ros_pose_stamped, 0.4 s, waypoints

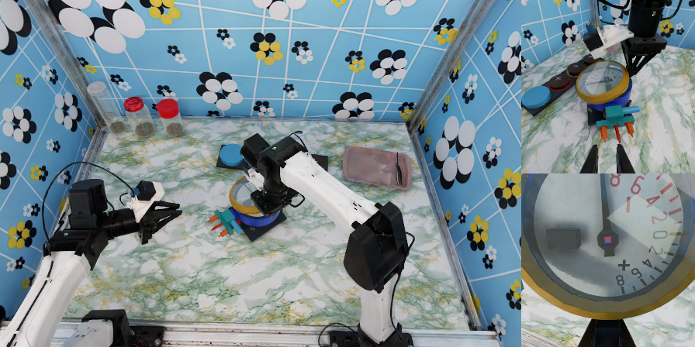R 302 -58 139, 4 3 -100, 60 -80 0, 16. L 254 172 215, 44 -84 -33, -89 -46 0, 15. Camera -93 -31 884, 56 1 -83, 2 -100 1
right_pose: {position: {x: 0.3016, y: -0.0577, z: 0.1388}, orientation: {x: -0.948, y: -0.318, z: -0.024, w: 0.007}}
right_gripper: {position: 0.0158}
left_pose: {position: {x: 0.2535, y: 0.1719, z: 0.2148}, orientation: {x: 0.698, y: -0.422, z: 0.495, w: 0.301}}
left_gripper: {position: 0.0151}

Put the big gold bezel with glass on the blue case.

right_pose: {position: {x: 0.2948, y: -0.0643, z: 0.1460}, orientation: {x: -0.947, y: -0.318, z: -0.035, w: 0.008}}
right_gripper: {position: 0.0000}
left_pose: {position: {x: 0.2536, y: 0.1718, z: 0.2151}, orientation: {x: 0.698, y: -0.422, z: 0.495, w: 0.301}}
left_gripper: {position: 0.0152}
